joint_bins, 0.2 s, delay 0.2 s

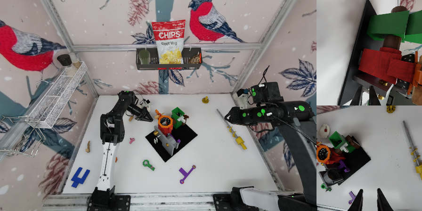R joints 4 76 97 -79 -9 11, 290 -261 305, 50 21 -84, -1 -97 -24, 22. L joints -8 149 135 -91 55 23, 434 112 85, -26 -79 -55, -24 -50 83, 10. Camera -51 62 798, 65 0 -76, -1 -100 -1

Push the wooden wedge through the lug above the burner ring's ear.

128 128 128 128 128 128 65 123 136 130 135 129 123 0
